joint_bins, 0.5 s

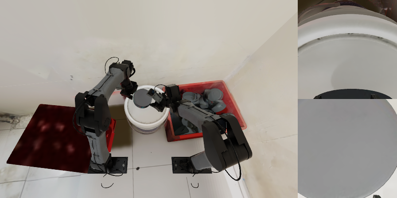R joints 19 99 50 -2 -29 -34, 359 -22 68, 37 64 -68, 88 -47 4, 51. L joints -13 124 104 -70 10 -79, 401 110 79, -3 -17 -99, 92 -39 4, 51. Camera 52 5 728, 44 0 -90, 0 -100 0

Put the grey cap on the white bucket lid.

126 144 119 153 127 128 139 129 134 113 149 128 129 138
